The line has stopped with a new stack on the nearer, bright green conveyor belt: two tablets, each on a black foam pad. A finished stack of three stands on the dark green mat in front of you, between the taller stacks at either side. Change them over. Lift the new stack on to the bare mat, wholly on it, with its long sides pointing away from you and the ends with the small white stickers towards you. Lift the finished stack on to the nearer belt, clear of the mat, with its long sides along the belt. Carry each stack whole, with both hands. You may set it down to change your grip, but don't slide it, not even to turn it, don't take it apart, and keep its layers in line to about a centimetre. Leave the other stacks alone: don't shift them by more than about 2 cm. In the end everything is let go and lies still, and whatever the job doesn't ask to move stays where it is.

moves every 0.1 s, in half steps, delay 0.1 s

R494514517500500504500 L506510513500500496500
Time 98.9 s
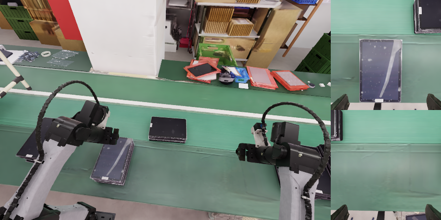C549 R591646318504587549600499494093 L443648336507586550599500487094

R490526533499500508500 L512522529497500494500
R485542556500502514500 L522536546497500488500
R477550573502502520500 L527544557494500485500
R469550580505502524500 L528544563496498480500
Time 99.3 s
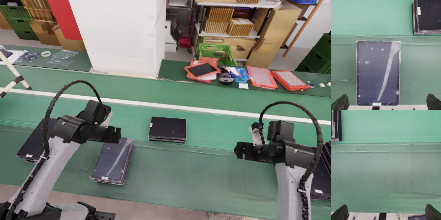C549 R591651322502588547600502493093 L445652340509587548599497487094

R466546583507504527500 L532540565497498476500
R462540585510504529500 L536538564497498474500
R460542583510504531500 L538538564497498472500
R456542584508504535500 L540538564494498470500
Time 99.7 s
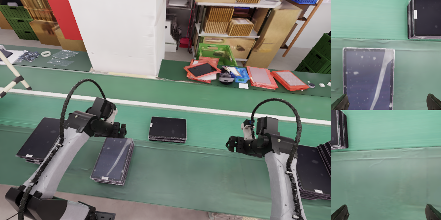C549 R587661334491588546598515490093 L449660350518588544598486488093

R452542582509504539500 L540540564494498468500
R451538580509504539500 L537538560494498468500
R447540577509504541492 L539538560492498465493
R443538579509504543492 L541540559491498463492
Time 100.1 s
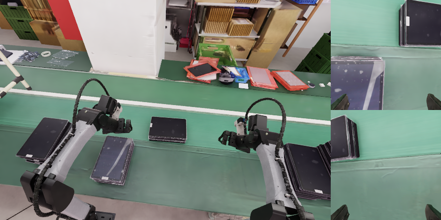C549 R583669344480586548595529487092 L454666358527587541596475490092

R448532569509504539500 L538534552492498467500
R446532569507502541495 L538534552494498464500
R444532569507502545495 L538534552493498463500
R449528561507500539500 L534530546494498466500
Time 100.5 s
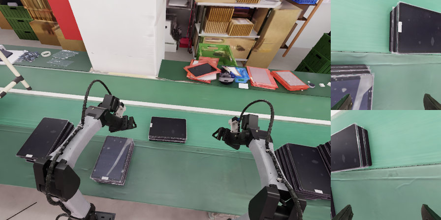C549 R577677355465579550586548484081 L459673367541583537591458493086

R445534561505500544495 L532538547492498465492
R443534563507500545495 L534540548489500463492
R448528555507498539500 L529534541492500467500
R448534555505498542495 L527540543492500465495
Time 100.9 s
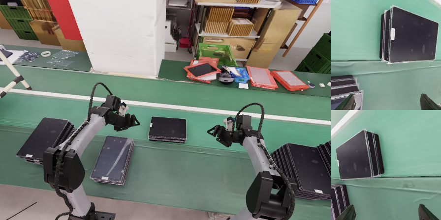C549 R572684362454573551577561482077 L463679373551579534585447497079

R447532559507498545495 L529538543493500461495
R454528552507498539500 L525530537494500464500
R452536552505496542495 L525542539491502463500
R452536556505496544495 L525548543491502461500
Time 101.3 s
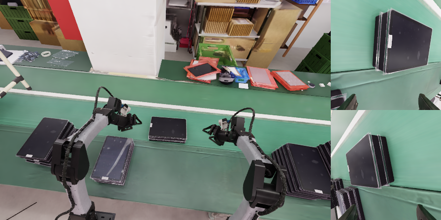C549 R568691369443563553564574480071 L466686379562572531576435500074

R457526545506496536500 L522538536492502467500
R457532543505494538500 L518546536492502465492
R457534547507494539500 L519550538491502459492
R465522541508494531500 L516536532494502464500
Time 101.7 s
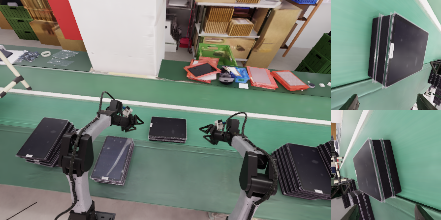C549 R564699376434553553551584479068 L468694384572564528566425504068

R462528539506494532494 L514550531491502463500
R462520539508494531494 L516546530491504463500
R464514537507494527500 L515536526494504466500
R464516533505494528500 L515538522492504469500
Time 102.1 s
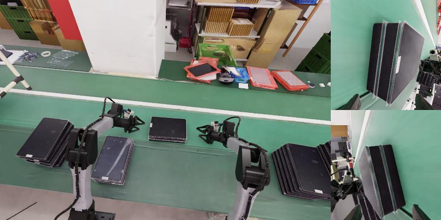C549 R560708382427543553537590478062 L470705389581553525552415510067

R466506532507494525500 L517522524496504468500
R466498532511494523500 L517514524498504470500
R469496528510494519500 L513510523499504474500
R469490524510494515500 L512502519501502478500
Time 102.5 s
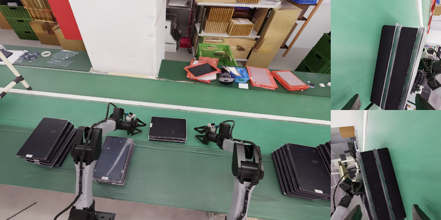C549 R557713385424536554527593476062 L472711391586545522543411513067

R470488522512494513500 L514494514502502480500
R470488520511494511500 L514492512502502482500
R470490518509494511500 L513500507500504484500
R469492514507494509500 L516508500496504486500
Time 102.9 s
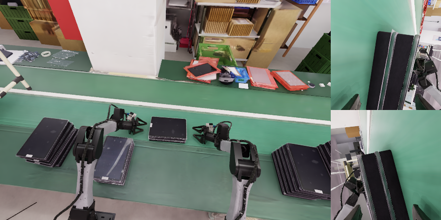C549 R555713387422532554523595478062 L474710394589540524538408512067

R469490512507494509500 L518510496495504489500
R473490509507494507500 L515506494497504488500
R479490509509494505500 L511506493497504490500
R483494506506494503500 L511508491497506492500
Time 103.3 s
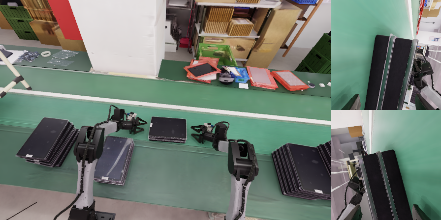C549 R552713388421529555520595478062 L474710395590537525535407512067

R487494506506494503500 L509508491495506495500
R486496504506494503500 L509510491495506495500
R486496504506492503500 L509510491495506495500
R486498504506492501500 L507508493498504496500
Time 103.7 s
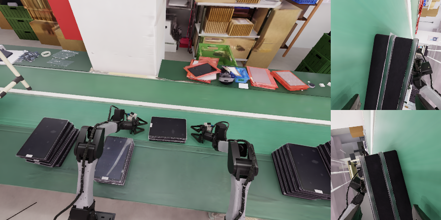C549 R552713388421528555519596479062 L475711395590536524534407513067

R488498501504494502500 L504500498
R490496501 L502494500
R496496500 L500494502
L500496502
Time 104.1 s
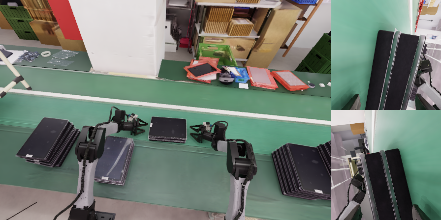C549 R550713389419526553519596481062 L475712394591535522532406514067

L498496502
L498496502
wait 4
R490500503 L512496503
R481502506 L522494501
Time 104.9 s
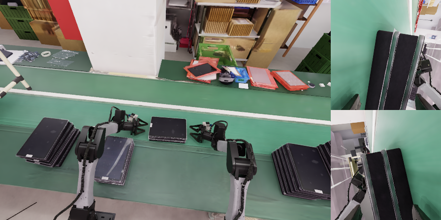C549 R550712389419526553519596481062 L476712394591535522532406514067

R477502507 L527492503
R475502507 L527494503
R479502507 L521496506
R483502508 L515498508
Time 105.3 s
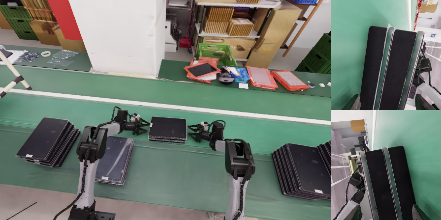C549 R547713389418526552519597482062 L480711393592534520531406513067

R487502508 L511498509
R487502508 L513498508
R485500508 L513500508
R489500507 L511500507
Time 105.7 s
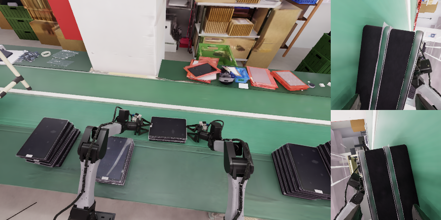C549 R544713389418526552519597483062 L482710393592534521531406513067

R493502507 L505500507
R497502506 L501502508
R499502506 L499502508
R498502504 L497502508
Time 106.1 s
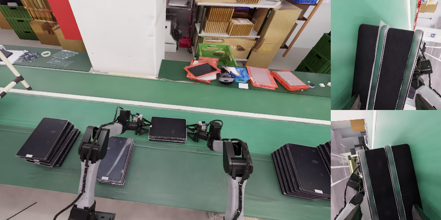C549 R543713390418526552519597483062 L483710393592533521531406513067

R498502504 L499502506
L499502506
L498500504
hold
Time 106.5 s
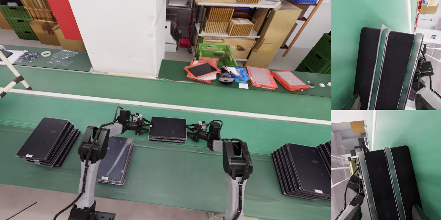C549 R543713390419526553519596482062 L483711394591535522532406513067

hold
hold
R496500498 L506498499
R490500499 L510498499
R488500499 L514498498
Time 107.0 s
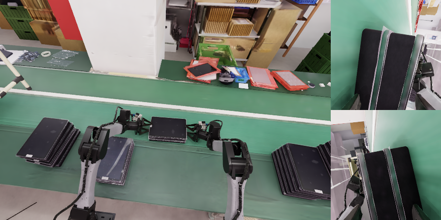C549 R543713390420526553519596481062 L483711394591535523533406513067

R486500500 L512498499
R500500500 L500500500
R500500500500500500500
hold
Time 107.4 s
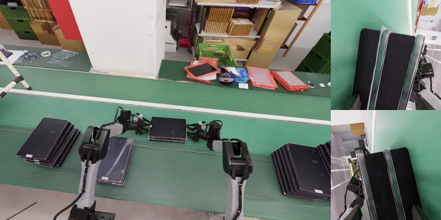C549 R543713391420526554519596481062 L484711394591535523533407514066

hold
R494500499 L504498500
R489500495502496500500 L508498497
R485500496 L510498497
R483500496 L512498497
R479500496 L516498498
R477500497 L518498498
R500500500500500500500 L500500500500500500500
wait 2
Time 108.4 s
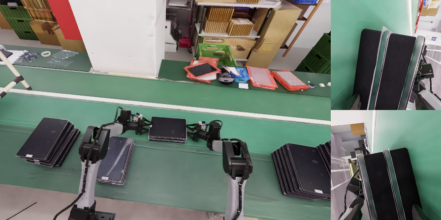C549 R543713391420526554519596481062 L484711394591535523533407515066

hold
L504500498
L508498497502504498500
L510498497
L514498496
L516498496
L520498496
L522498495
L526498495
L500500500500500500500
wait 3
R481498492500492502500 L517494488502508496495
R468494484500486504500 L528490479503514494495
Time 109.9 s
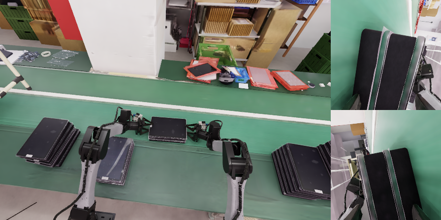C549 R543713391420526554519596481062 L484711394591536523533407515066

R466494484500484504500 L530490478505514493500
R464494482500482504500 L531488476505516491493
R459492481500482504500 L535488474505518491495
R459492481502482504500 L535486474503518490491
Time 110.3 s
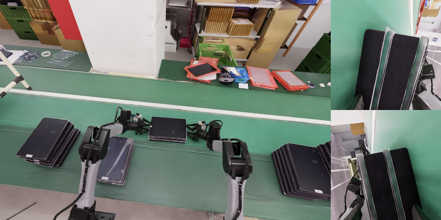C549 R543713391420527554519596480062 L484712394590537523534407515057

R459492481502482504500 L533484476505516489493
R459492481502482504500 L533484476503516490491
R459492481502482504500 L533488476501516490491
R459492481500482504500 L533488476499514490491
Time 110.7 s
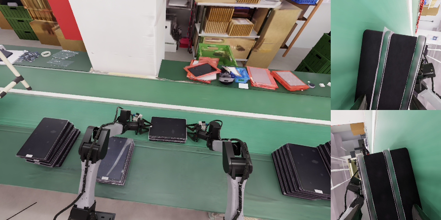C549 R543713391420527554519596481062 L483711394591535523533407513051

R459492481500482504500 L535490474497514492491
R459494481501482506500 L535492474497514492492
R459492481501484506500 L535492474495514493493
R459492481503484506500 L535494474493512493495
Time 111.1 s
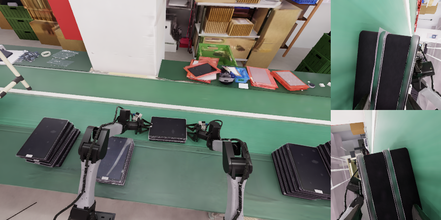C549 R543713391420527554519596481062 L483711394591534523533406511044

R459492481503484506500 L535494474493512493495
R459492481501484506500 L535494474493512493495
R461494480500484504500 L535494474493512493506
R464494482502484504500 L531496476493512493500
R472494485502488504500 L526496481493508495500
R478496488502490504500 L522496483493506495500
R483498490502492502500 L516498486494506497500
R487498493502494502500 L513498488494504497500
R491498495 L509500491494502499500
R498500498502498500500 L505500495494500499500
R500500498 L503500496494500499500
L503500496494500499500
L503500496494500499500
L503500496494500499500
L503500496494500499500
L503500496
L503500496
L503500496
L503500496
L503500496
